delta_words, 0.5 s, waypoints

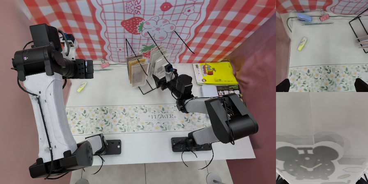R 132 678 408, -49 27 83, 85 -5 52, 84. L -224 484 296, 0 89 45, 100 -1 2, 95. Camera 799, 1 92 39, 100 -1 0

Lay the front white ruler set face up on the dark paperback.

R right 6 down 2 near 14 tipaway 0 close 4 L right 0
